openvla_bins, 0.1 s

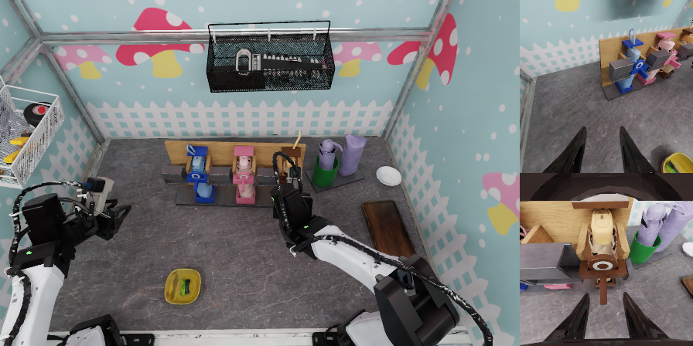R 90 63 877, 4 -36 93, 100 3 -3, 47. L -362 86 782, 37 -34 86, 91 32 -26, 43. Camera 882, 0 -61 -79

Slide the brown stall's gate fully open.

128 127 129 128 128 128 124 128 128 128 128 128 128 113
